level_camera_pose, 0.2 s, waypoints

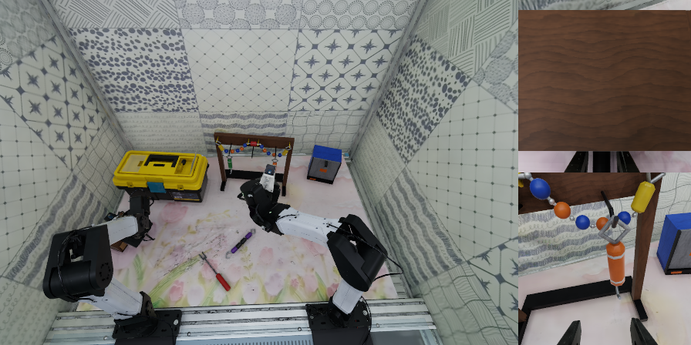R 45 667 517, 18 29 94, 97 10 -22, 39. L -482 845 374, -55 82 18, 30 -1 95, 23. Camera 876, 1 77 64, 100 -2 0
R511667379518529594597510478039 L379711344445582518530499595023

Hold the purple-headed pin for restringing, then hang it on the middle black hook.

R510675373519552583595511471039 L380712343446582518531500595009
